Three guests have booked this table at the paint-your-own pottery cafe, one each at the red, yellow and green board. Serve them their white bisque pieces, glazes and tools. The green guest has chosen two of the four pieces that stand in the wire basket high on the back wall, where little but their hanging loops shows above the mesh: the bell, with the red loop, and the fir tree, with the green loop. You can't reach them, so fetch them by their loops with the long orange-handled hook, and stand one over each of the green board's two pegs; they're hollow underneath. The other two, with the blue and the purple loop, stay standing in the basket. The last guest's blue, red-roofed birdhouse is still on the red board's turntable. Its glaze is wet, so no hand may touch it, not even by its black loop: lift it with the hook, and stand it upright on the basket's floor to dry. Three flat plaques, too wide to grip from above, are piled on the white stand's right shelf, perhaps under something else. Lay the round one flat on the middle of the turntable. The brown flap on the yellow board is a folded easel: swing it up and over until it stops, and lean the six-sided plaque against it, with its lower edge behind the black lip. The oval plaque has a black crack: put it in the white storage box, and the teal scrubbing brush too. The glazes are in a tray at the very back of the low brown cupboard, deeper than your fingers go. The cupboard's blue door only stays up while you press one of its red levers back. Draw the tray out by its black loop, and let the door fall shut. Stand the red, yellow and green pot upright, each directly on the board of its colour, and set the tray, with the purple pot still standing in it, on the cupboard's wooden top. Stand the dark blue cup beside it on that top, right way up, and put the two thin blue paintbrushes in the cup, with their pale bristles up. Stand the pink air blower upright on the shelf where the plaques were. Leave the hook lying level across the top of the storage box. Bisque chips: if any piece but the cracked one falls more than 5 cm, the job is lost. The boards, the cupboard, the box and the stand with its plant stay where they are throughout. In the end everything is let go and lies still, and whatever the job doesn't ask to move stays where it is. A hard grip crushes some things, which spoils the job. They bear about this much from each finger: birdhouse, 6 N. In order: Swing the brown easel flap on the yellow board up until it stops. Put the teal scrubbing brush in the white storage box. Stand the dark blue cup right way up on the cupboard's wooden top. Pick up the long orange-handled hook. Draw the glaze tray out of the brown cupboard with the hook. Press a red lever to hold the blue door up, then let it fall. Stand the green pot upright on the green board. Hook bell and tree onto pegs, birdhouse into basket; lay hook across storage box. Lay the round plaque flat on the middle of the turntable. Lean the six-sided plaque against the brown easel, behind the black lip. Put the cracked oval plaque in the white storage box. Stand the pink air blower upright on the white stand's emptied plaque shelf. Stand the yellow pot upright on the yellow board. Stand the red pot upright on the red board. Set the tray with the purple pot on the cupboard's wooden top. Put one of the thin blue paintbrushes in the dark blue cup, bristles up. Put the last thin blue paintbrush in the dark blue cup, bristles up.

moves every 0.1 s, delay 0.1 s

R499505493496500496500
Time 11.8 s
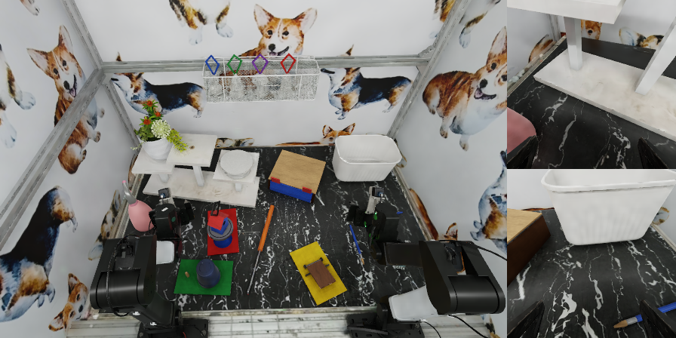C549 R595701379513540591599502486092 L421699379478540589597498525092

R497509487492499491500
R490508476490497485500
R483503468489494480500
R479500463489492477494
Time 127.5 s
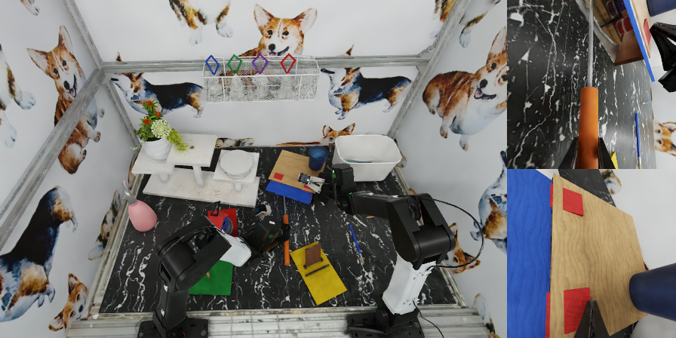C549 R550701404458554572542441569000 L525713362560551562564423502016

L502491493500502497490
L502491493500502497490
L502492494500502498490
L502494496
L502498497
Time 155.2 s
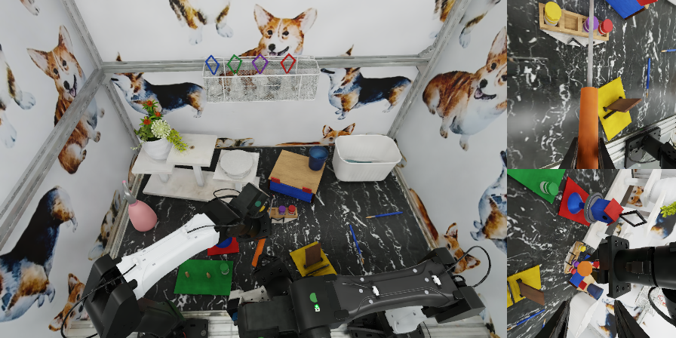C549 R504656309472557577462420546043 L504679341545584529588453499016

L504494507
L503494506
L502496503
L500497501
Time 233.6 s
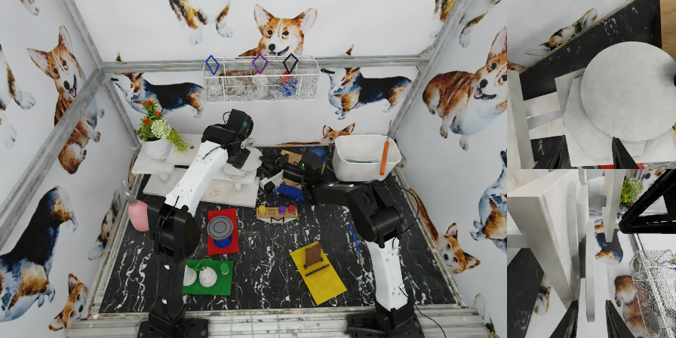C549 R502674411411498545503400500027 L477663405496583556586531461044

R499500501499500500474
R500501501500500500474
R500500501500500500491
R500498500500500501494
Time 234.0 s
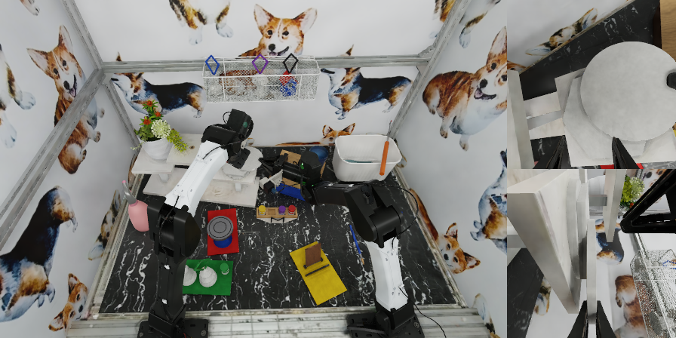C549 R501674411411498546502400501007 L477663405496583556586531461044

R500499500500500501494
R500499500500500501494
R500495500
R501490500
R500489500
R500487500
R500487499
R501488499
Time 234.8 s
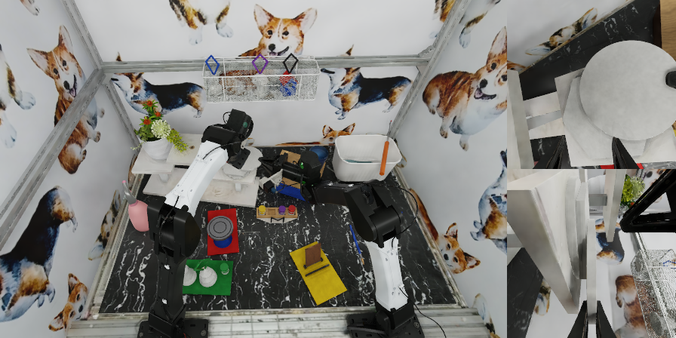C549 R501674412411499546502400501007 L477663405495583556586531461044

R501488499
R501488499
R501488499
R501488499
R501488499
R501489498
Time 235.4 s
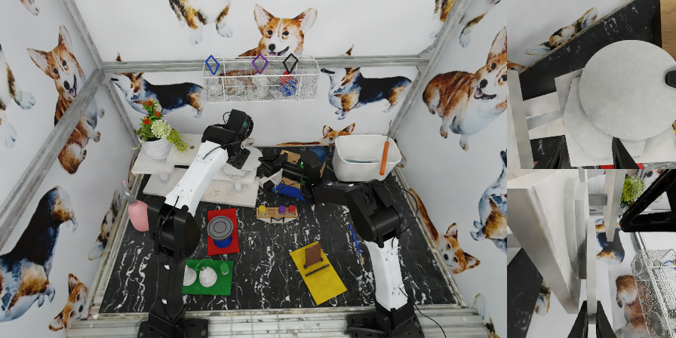C549 R501674412411499546502400502007 L477663405495583556586531461044

R501489498
R501489498
R501490499
R501491499
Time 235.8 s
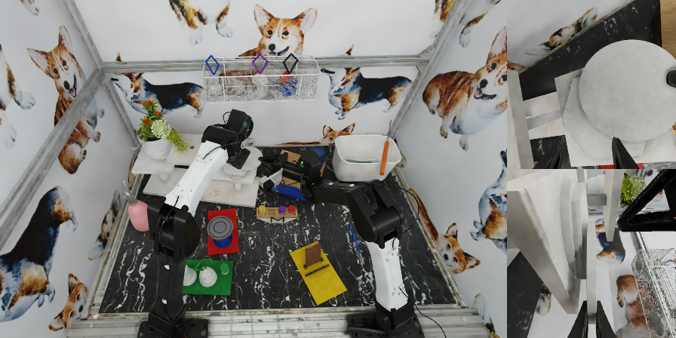C549 R501673412411499546502400503007 L477663405495583556586531461044

R500494499
R500496500
R500498500
hold
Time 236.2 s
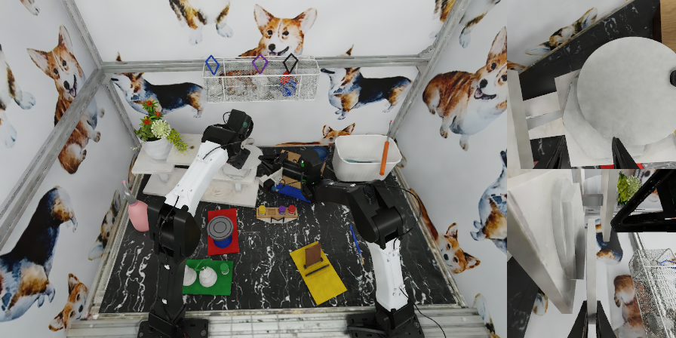C549 R501672411411499546503400502007 L477663405495583556586531461044

hold
hold
hold
hold
hold
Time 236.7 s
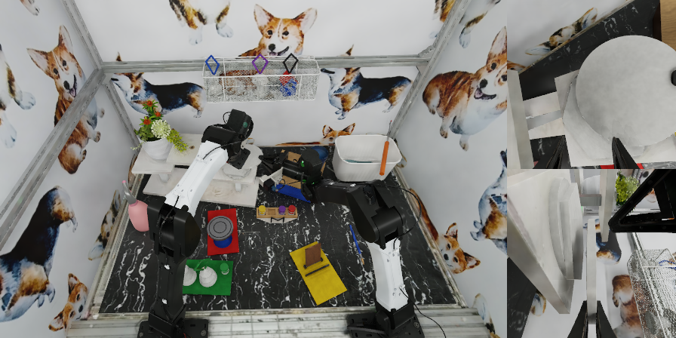C549 R501671411411498546503400501007 L477663405495583556586531461044

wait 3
R509500494501497499494
R517498489503494499494
R528497480503491499494
R536494475504490499494
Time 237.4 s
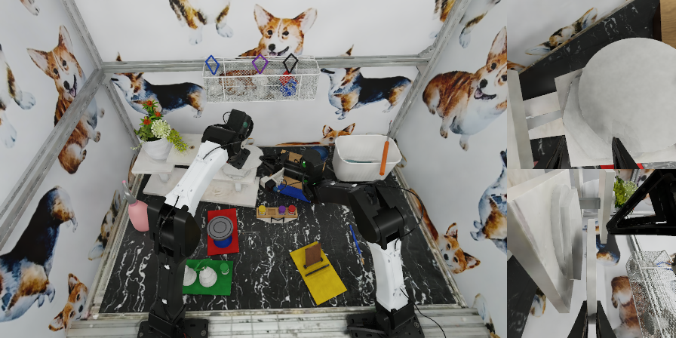C549 R503671410410497543503400501007 L477663405495583556586531461044

R538494471504489499494
R530493463504487499494
R523495456504486499494
R519497452503485499494
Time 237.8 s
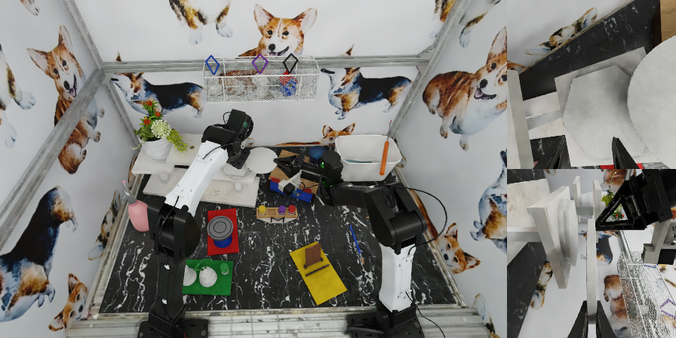C549 R516667401407495535504400498007 L477663405495583556586531461044

R511500465502488499494
R499505466501488499494
R490510464500488498494
R485515457498488498494
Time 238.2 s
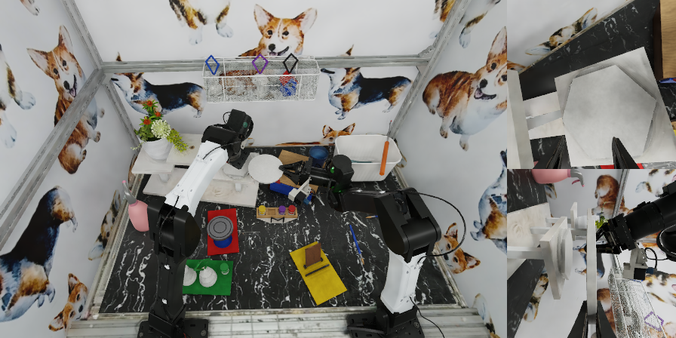C549 R518664391403494525505400494007 L477663405495583556586531461044

R486513465498490498494
R479514470499490498494
R474518475498491498494
R468524474497491497494
